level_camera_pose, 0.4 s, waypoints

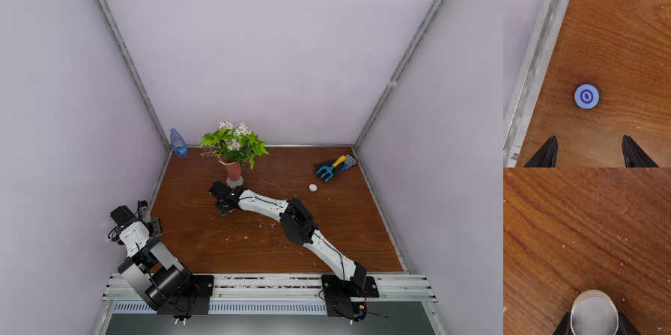R -130 870 469, -28 89 37, 81 1 59, 37. L -418 820 332, -14 89 43, 95 0 31, 52. Camera 891, 0 78 63, 100 0 0
R467718367472589537581501559037 L395705333486589543595500531052

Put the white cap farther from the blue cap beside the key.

R468721367474589537581500558028 L395705333486589543595500532051
